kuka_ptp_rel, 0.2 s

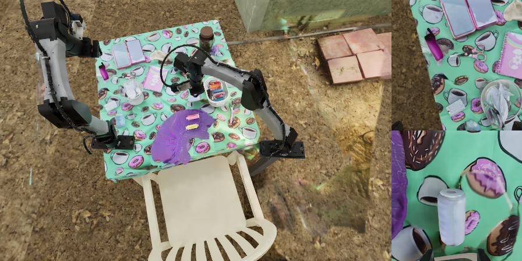R joints 59 142 135 -80 0 -46, 252 22 71, 3 5 -100, 96 26 5, 37. L joints 13 78 98 -84 6 10, 276 446 301, 45 -1 -89, 2 -100 2, 93. Camera -308 -5 997, 36 1 -93, 4 -100 0

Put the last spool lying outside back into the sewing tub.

R: PTP_REL {A1 0.09, A2 0.31, A3 -2.40, A4 2.52, A5 0.01, A6 0.06}
R: GRIP(38.5)
